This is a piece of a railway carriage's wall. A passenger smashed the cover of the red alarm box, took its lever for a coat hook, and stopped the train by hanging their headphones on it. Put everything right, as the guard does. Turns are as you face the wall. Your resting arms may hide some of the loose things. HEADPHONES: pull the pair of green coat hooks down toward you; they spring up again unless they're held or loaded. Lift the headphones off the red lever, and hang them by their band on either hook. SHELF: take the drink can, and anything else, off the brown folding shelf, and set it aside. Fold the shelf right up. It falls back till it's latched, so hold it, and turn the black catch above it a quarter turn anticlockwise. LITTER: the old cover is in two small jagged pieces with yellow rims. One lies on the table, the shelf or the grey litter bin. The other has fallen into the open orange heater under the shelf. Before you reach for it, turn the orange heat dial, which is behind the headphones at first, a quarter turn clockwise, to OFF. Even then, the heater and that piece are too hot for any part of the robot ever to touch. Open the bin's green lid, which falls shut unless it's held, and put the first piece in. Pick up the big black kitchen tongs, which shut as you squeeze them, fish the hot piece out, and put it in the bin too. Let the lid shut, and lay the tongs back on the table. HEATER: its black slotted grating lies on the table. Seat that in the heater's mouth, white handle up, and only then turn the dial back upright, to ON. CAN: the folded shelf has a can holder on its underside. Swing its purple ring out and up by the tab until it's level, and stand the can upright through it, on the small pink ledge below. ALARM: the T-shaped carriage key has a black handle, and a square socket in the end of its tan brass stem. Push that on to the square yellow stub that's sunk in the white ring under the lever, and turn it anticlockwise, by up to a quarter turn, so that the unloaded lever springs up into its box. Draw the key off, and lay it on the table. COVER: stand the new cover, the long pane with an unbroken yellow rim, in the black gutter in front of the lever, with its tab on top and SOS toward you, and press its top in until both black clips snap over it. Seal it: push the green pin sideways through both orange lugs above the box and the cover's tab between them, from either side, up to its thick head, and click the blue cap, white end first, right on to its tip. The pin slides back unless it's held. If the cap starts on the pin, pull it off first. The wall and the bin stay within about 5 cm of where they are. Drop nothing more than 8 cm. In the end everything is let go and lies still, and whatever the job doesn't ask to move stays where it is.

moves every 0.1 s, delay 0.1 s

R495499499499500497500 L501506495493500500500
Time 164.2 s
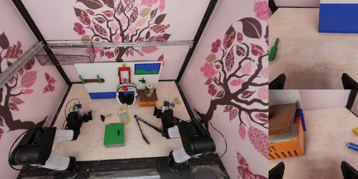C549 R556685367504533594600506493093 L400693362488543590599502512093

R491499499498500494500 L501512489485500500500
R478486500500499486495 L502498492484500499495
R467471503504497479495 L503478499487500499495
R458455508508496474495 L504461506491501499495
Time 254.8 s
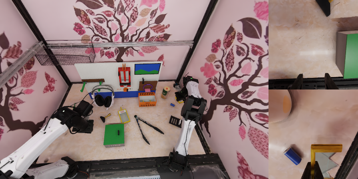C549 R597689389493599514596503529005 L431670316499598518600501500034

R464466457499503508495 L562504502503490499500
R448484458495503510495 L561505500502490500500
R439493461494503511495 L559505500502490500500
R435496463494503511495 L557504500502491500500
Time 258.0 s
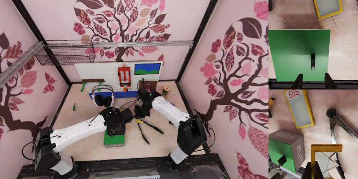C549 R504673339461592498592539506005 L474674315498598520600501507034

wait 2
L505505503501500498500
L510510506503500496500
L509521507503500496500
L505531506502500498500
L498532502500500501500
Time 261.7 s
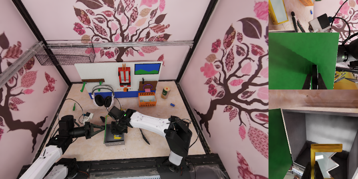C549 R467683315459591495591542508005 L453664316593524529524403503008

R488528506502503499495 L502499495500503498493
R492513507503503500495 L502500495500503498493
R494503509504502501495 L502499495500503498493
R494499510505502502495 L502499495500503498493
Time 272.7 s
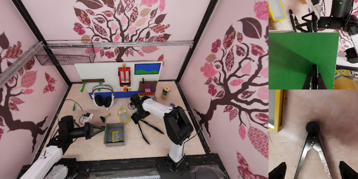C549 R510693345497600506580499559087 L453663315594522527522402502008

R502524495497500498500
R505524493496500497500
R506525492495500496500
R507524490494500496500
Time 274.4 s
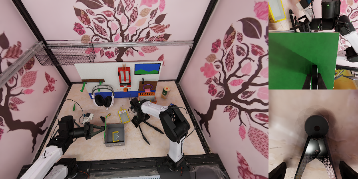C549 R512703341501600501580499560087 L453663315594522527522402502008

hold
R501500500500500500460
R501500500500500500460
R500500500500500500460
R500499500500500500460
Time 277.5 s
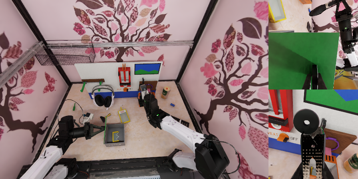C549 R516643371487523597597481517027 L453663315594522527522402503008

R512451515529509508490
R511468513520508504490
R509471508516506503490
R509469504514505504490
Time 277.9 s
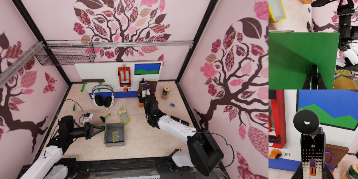C549 R518640376492507599598481509027 L453663315594522527522402503008

R508465501514504505490
R507465500513503506490
R507467500512503506490
R507469500512503506490
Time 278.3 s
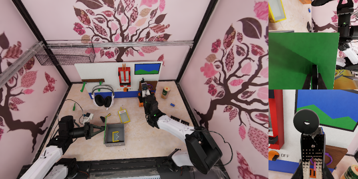C549 R518639377493505600598480507027 L453663315594522527522402503008

R506470500511503506490
R504474500509502505490
R502479499507501504490
R501483499505500503490
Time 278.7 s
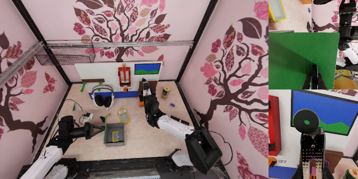C549 R519635377496499600598483504027 L453663315594522527522402503008

R500487499504500502490
R500490500503499501490
R500492500
R499494500
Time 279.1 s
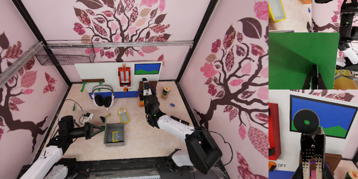C549 R520633377497496600599484503027 L453663315594522527522402503008

R498496500
R498498500
R498500500
R498501500
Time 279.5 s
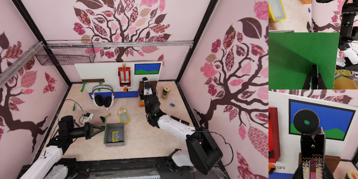C549 R520631377497494600599485502027 L453663315594522527522402503008

R498501500
hold
hold
hold
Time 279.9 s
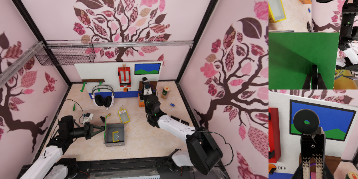C549 R520631377496494600599485503027 L453663315594522527522402503008

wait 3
R500501507501500501490
R500499513503500502490
R499504523503500502507
R499512531503500501500
R499519528502500501514
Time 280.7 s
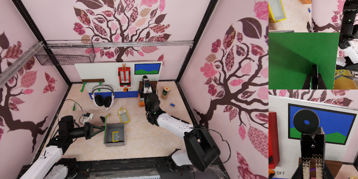C549 R520630381496492600599486502027 L453663315594522527522402503008

R499520521502499501505
R498518513502499501506
R498516509503499502500
R499519506503500501508
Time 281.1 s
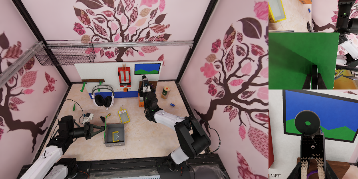C549 R519636387496492600599485503037 L453663315594522527522402503008

R500524505502500501506
R501528503501500501509
R503533501499500500506
R503536500498500500506
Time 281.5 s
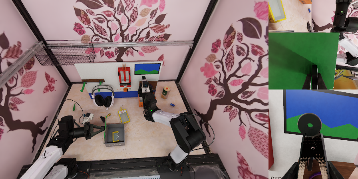C549 R519639389496488599599487503048 L453663315594522527522402503008

R503537500
R502537500
R503536499
R503532498
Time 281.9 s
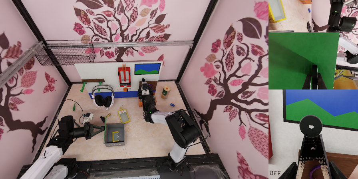C549 R519646390496489599599487503053 L453663315594522527522402503008

R503528498498500499500
R503525498497500499500
R503526498496500498500
R503529497495500498500
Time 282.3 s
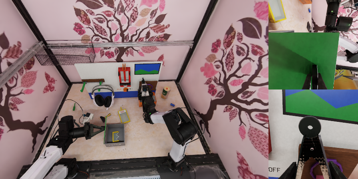C549 R519649390496488599599487503053 L453663315594522527522402503008

R502532498494500498500
R502532498494500498500
R502529498494500498500
R503525497495500498500
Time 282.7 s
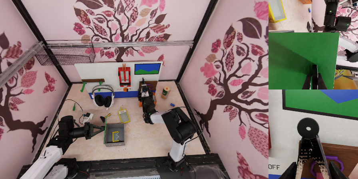C549 R519651390496490599599486503053 L453663315594522527522402503008

R503524497495500498500
R503524497495500498500
R503523497495500498500
R502523497496500498500
R502520498496500499500
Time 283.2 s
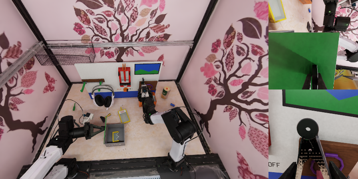C549 R519653390495491600599485503053 L453663315594522527522402503008

R501512499
R501503499
hold
hold
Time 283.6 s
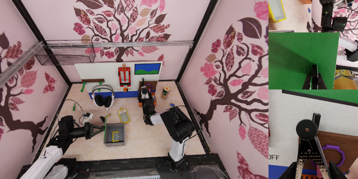C549 R519657389495494600599484504053 L453663315594522527522402503008

hold
R500501500500501500460
R500501500500501500460
R500501500500500500460
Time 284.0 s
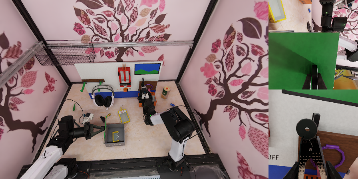C549 R519657389495493600599484504044 L453663315594522527522402503008

R500501500500500500460
R500501500500500500460
hold
hold
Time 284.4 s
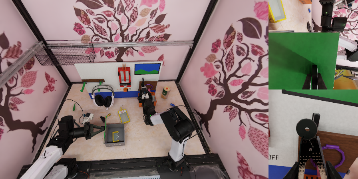C549 R519657389495493600599485504044 L453663315594522527522402503008

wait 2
R499500500497500499490
R499500501495500498490
R499493501495500497490
R500486501494500497490
R499477501496500498490
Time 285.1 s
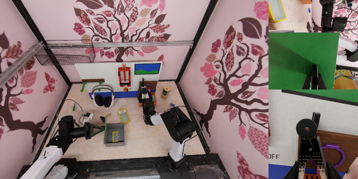C549 R519657389495495600599484504044 L453663315594522527522402503008

R499470501
R499464501
R500461501
R500459500501500500490
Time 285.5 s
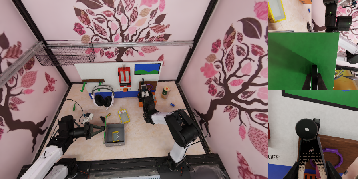C549 R519654389495500600598482505044 L453663315594522527522402503008

R500458499501500500490
R500452496
R500446494
R501444483503501501490
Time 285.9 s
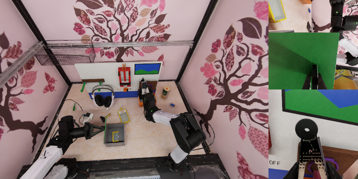C549 R519646389495502600598481505044 L453663315594522527522402503008

R502445473504501501490
R500454458504499501490
R497464448503497501490
R487479440501487500490
